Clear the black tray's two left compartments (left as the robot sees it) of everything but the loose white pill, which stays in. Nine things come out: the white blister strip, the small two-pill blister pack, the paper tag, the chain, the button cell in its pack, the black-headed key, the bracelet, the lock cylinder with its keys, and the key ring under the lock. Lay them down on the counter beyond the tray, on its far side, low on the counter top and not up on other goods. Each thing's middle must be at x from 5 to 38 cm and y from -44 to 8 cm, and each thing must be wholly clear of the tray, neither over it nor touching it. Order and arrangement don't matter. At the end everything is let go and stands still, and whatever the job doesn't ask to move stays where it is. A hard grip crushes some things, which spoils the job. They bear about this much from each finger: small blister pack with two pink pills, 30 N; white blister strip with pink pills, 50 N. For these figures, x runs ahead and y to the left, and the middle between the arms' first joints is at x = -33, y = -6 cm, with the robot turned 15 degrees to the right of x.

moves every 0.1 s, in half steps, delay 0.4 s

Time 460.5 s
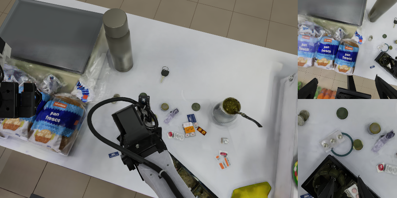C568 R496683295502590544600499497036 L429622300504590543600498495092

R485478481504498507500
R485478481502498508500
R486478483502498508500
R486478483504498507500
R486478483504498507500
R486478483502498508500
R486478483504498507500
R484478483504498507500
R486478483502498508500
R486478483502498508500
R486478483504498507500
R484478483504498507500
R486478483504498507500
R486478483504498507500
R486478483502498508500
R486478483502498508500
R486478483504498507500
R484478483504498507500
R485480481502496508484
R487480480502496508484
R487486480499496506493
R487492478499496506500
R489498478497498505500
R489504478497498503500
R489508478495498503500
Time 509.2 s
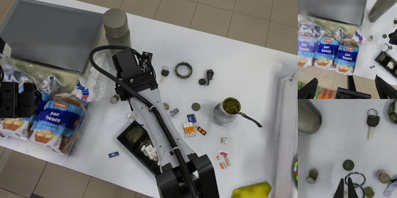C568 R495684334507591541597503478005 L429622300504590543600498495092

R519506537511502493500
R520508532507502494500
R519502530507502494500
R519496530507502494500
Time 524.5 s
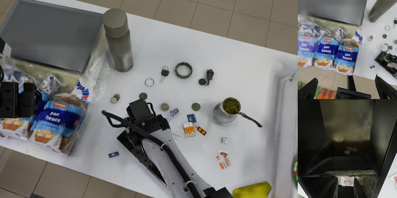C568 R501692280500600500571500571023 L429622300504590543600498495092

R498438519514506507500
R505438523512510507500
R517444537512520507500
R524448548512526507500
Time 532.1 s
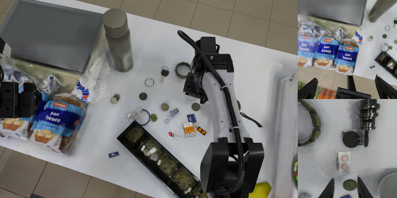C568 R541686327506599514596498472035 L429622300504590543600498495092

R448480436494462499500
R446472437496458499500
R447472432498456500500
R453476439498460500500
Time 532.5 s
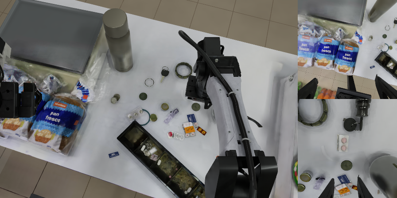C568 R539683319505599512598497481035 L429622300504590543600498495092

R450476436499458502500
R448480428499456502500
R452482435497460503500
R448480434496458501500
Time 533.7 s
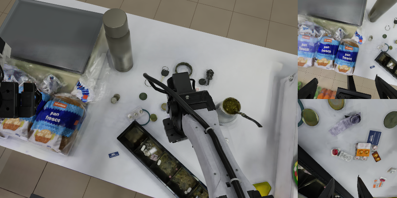C568 R522681290505600501594494533035 L429622300504590543600498495092

R449490457496464499500
R453490466496468499500
R453490468496468499500
R460490477498472499500
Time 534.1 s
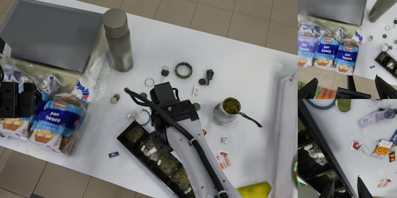C568 R513682284506600500587495549035 L429622300504590543600498495092

R472490484500478498500
R476494493498480499500
R479498499497480497500
R478506501495478497500
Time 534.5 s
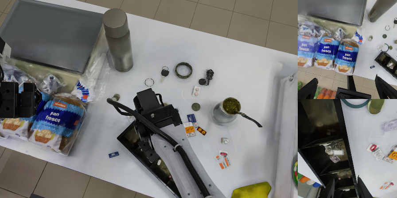C568 R507681280507600498580496559035 L429622300504590543600498495092

R479510499493478496500
R479510499493478496500
R481506498495478497500
R485502495496482499500
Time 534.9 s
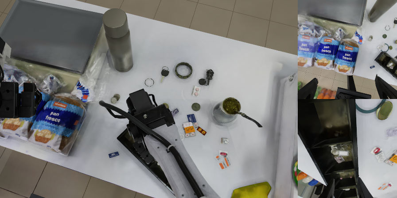C568 R505681281508600498576495564035 L429622300504590543600498495092

R488500494498486499500
R488498494498490500500
R488498493498490500500
R488498493498490500500
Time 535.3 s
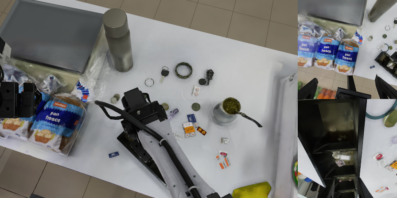C568 R504683282510599495572496569035 L429622300504590543600498495092

R488498493498490500500
R488498493498492500500
R488498493498492500500
R490500494498492500500
R492500494498494500500
R494500493
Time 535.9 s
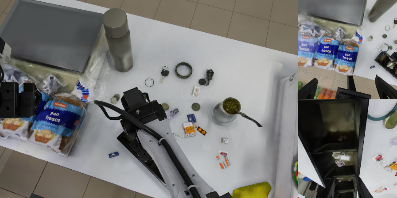C568 R503683282511599495571496570035 L429622300504590543600498495092

R492500494
R494500493
R494500493
R492500494
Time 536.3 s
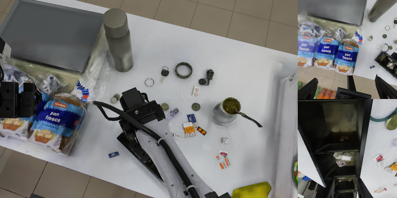C568 R503683282511599495570496571035 L429622300504590543600498495092

R494500493
R494500493
R494500493
R494500493
R492500494
R494500493
R497500495
R497500497
R497500497
R497500497
R503514493496498499500
R507526488493500497500
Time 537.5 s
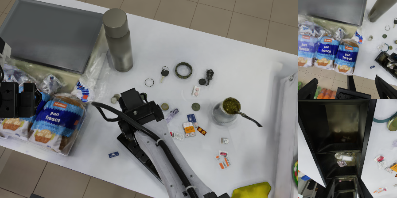C568 R503683281511599495569496572035 L429622300504590543600498495092

R507526488493500497500
R510532483489500496500
R510534483488500494500
R510536481488500494500
R510532483488500494500
R510526483491500496500
R509528486491500496500
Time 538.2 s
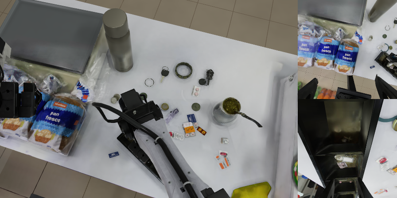C568 R503687280513599491569498572035 L429622300504590543600498495092

R509526486491500496500
R510528483491500496500
R509520488493500497500
R507514488
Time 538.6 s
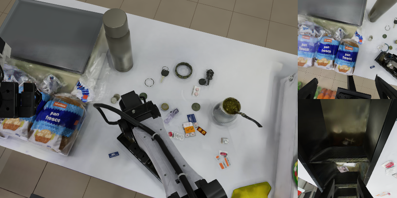C568 R503689280514598489569499572035 L429622300504590543600498495092

R507512488
R507512488
R507512488
R507512488
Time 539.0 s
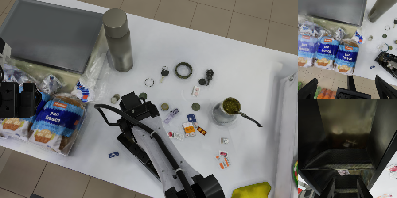C568 R503691279515598486569500573035 L429622300504590543600498495092

R507512488
R507512488
R506510490
R506508490
R506508490
R504508493
R505506495
R505506495
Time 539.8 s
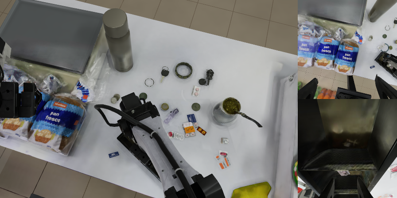C568 R504692278515598485569500573035 L429622300504590543600498495092

R503506495
R503506495
R503506495
R503506495
R503506495
R501504498
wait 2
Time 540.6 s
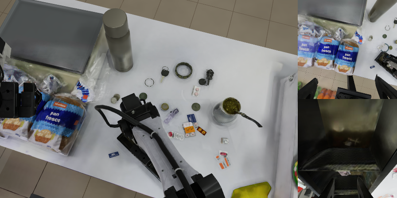C568 R504692278516598485569500573035 L429622300504590543600498495092

hold
R501510498498502499500
R503516493496500499500
R502520491495500497500
R504518491493500497500
R504518491493502497500
R506522488493502496500
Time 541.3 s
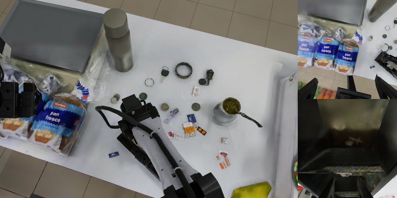C568 R504694277516597483569501573035 L429622300504590543600498495092

R505528486491500496500
R505528486491502496500
R507526486491502496500
R505526486491502496500
R505528486491500496500
R505526486491500496500
R507526486491502496500
R507526488491502496500
R505526486491502496500
R505526486491500496500
R505528486491490496495
R503526487491482496495
R503526487490472494493
R503524487490468494493
R505524485492474494493
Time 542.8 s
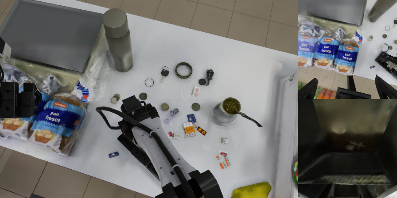C568 R505695277517597483568501573032 L429622300504590543600498495092

R505522485493484496493
R507522484493492496493
R506522482491494496493
R506522482491496498495
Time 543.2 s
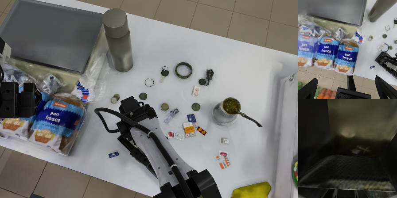C568 R504695278519597485558501581021 L429622300504590543600498495092

R504522481491498498495
R504522481491498498495
R504522481491498498506
R495496495498498500500
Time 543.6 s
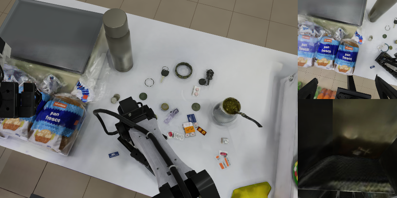C568 R505695278521597486556500583018 L429622300504590543600498495092

R488472509505498505500
R483452516512498509500
R477432524519498512500
R476414528524498515500
R474402531529498518500
R477408526526498516500
R480420521522498513500
R489428523517500512500
R496430528513502511500
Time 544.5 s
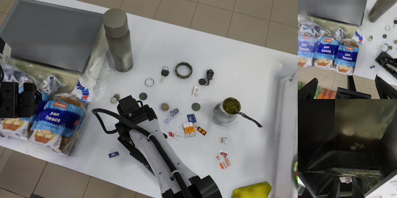C568 R504690280518598492556497583018 L429622300504590543600498495092

R509436547514508515500
R521446563517514519500
R538458575515520521500
R545470578513520520500
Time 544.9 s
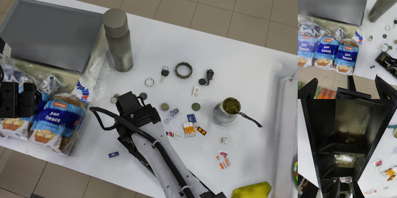C568 R503683282515599497556494583018 L429622300504590543600498495092

R525478562510514516500
R525488562508512517500
R526490568508514519500
R531488573510516518500
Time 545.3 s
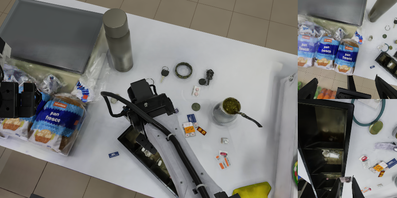C568 R510679292508600502564493576018 L429622300504590543600498495092

R539488577513518520500
R537488580513518520500
R537486578513518520500
R539488579513518520500
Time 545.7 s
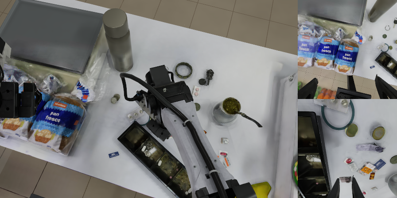C568 R515680299504600503570495571018 L429622300504590543600498495092

R540490581513518520500
R537490578512518518500
R532502575512516518500
R525512572512514516500
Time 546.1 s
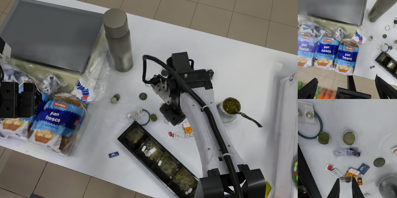C568 R523681310498600507577497564018 L429622300504590543600498495092

R522516567509514514500
R514506550509510512500
R506506536509508510500
R501506531508506508500
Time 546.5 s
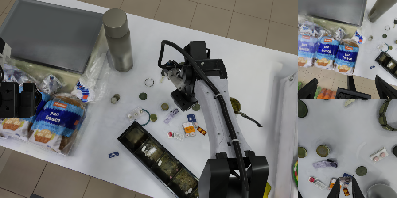C568 R529684322493599512582499558018 L429622300504590543600498495092

R499510529506506507500
R500514525504506507500
R501508522506506507500
R499498523508506506500
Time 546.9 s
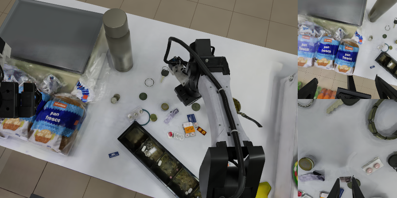C568 R531690327491599514583500556018 L429622300504590543600498495092

R501496520506506507500
R500502518503506505500
R500506518503506505500
R500500518503506505500
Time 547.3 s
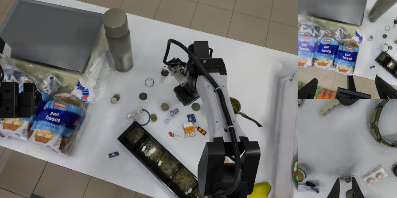C568 R531694328491599514583500556018 L429622300504590543600498495092

R501500514503506505500
R501500514503506505500
R500500510501506506500
R500500510501506506500
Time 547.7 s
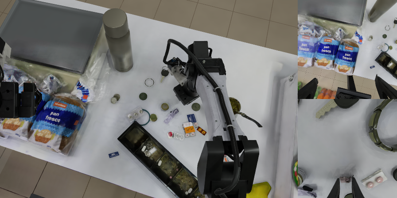C568 R531695329491599514583500556017 L429622300504590543600498495092

R501500512503506505500
R500498510501506506500
R500500510501506506500
R500498510501506506500
R500498508501506506500
R502498508501506506500
R502498508501506506500
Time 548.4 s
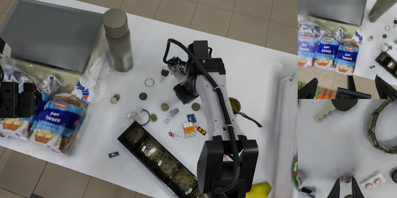C568 R531695330491599514583500556017 L429622300504590543600498495092

R502498508501506506500
R501498506501506506500
R502498508501506506500
R501498506501506506500
R499498506501506506500
R499498506501506506500
R501500506501504504500
R501500506501504504500
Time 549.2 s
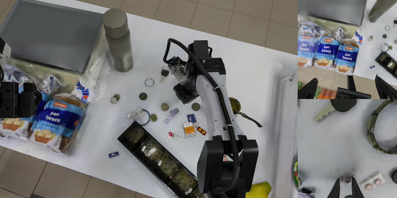C568 R531695330490598514583500556017 L429622300504590543600498495092

R501498506501504504500
R501498506501504504500
R502498508501504504500
R502498508501504504500
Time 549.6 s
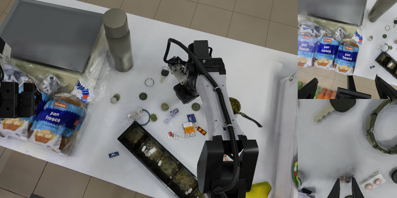C568 R531695330490598515583500555017 L429622300504590543600498495092

R501498506501504504500
R501498504501504504500
R501500504501504504500
R501500504501504504514
R501500504501504504513
R501498504501504504507
R501496504501504504500
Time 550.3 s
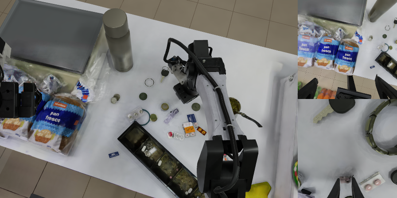C568 R531695330490598515583500555020 L429622300504590543600498495092

R501496504
R501496504
R503494503
R503494503
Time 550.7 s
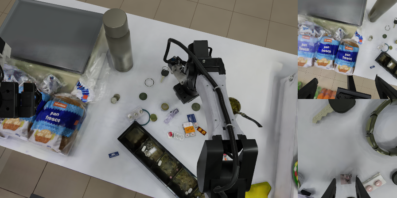C568 R530695330490598515584501555029 L429622300504590543600498495092

R501480506505502503500
R502466510507502504500
R502446510511502504500
R502424510513502503500
R501404498509500502500
R498386484506496501500
R492384485510484498500
R487396487513472495500
R479414480513460493500
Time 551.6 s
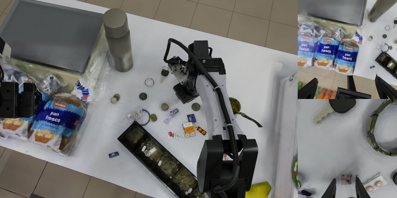C568 R530695329489599512584503555029 L429622300504590543600498495092

R475432471510452489500
R468446460505448486500
R465456457505444485500
R470460458505444485500
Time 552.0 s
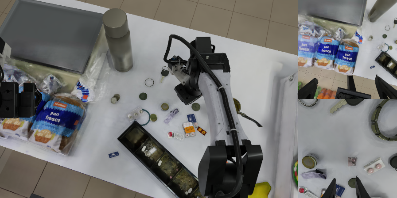C568 R530686325489599510578502563029 L429622300504590543600498495092

R475458456505444485500
R477456462508444484500
R475458465508444484500
R474458467511444485500
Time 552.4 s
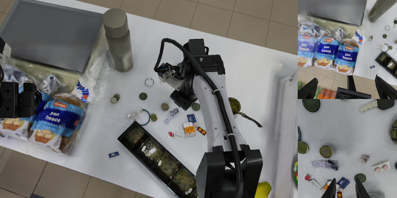C568 R525685317491599504559502580029 L429622300504590543600498495092

R474462467511444485500
R475462465511444485500
R475462465513444485500
R475462465513444485500
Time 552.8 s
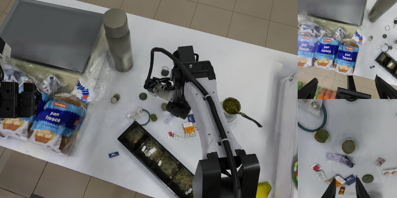C568 R521685311495600502537500593029 L429622300504590543600498495092

R477462464513444485500
R478464466513444485500
R478466466513444487500
R478466466515444486500
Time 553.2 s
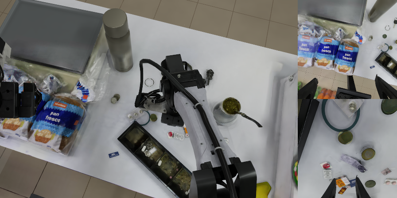C568 R517685306499600503515497599029 L429622300504590543600498495092

R477466464515446486500
R477466464515446486500
R477468464515446486500
R477470464515446486500
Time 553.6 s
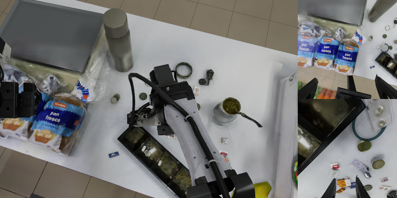C568 R513685300503600506488494599029 L429622300504590543600498495092

R479472464513446485500
R480472466513448487500
R483474471513454487500
R486474477512460489500
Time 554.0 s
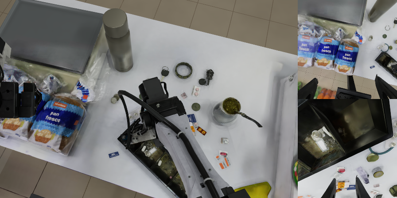C568 R508684293505599512460491591029 L429622300504590543600498495092

R493474487510472491500
R494476491508478492500
R494480491508480492500
R491484490509478494500
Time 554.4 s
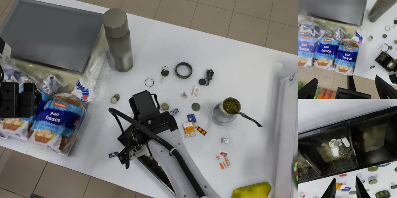C568 R505685288506599516442491581029 L429622300504590543600498495092

R491484488509478494500
R491482488508478492500
R492478492509482494500
R495476497507488496500
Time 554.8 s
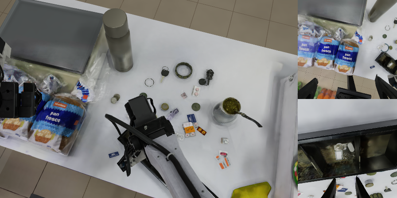C568 R504686287507598516435492575029 L429622300504590543600498495092

R500474500508492498500
R500472502508494498500
R500472502508494498500
R500472502510494498500
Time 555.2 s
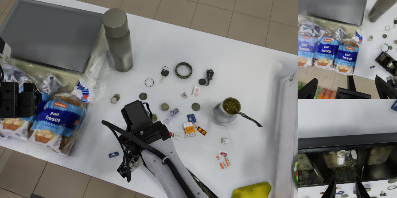C568 R503687286507598517430493571029 L429622300504590543600498495092

R500472502510496498500
R500472500508496498500
R500472500508496498500
R500472500508496498500
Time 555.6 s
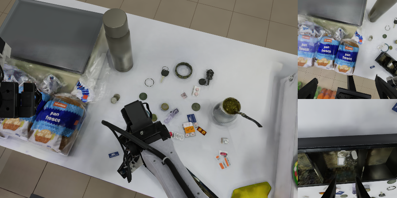C568 R503687286507598517429493570029 L429622300504590543600498495092

R500472500508496498500
R500472500508496498500
R500472500508496498500
R500472500508496498500
R500478500508496498500
R501488498
R503498495
R501502496
hold
